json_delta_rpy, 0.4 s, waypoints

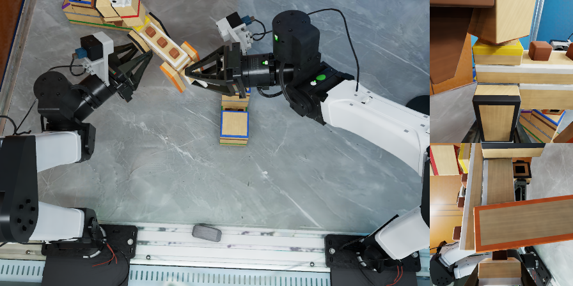R 286 85 236, -3 98 -19, 10 -18 -98, 32. L 358 200 192, 73 -68 6, -69 -73 6, 31. Camera -30 42 792, 32 0 -95, 4 -100 1

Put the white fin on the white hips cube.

{"right": {"position": {"x": 14.6, "y": 3.6, "z": 0.9}, "rotation": {"roll": 0.1, "pitch": -1.4, "yaw": -3.3}, "grip": 0.00}, "left": {"position": {"x": -15.7, "y": -17.6, "z": 3.0}, "rotation": {"roll": 1.2, "pitch": -1.5, "yaw": -6.2}, "grip": 0.00}}
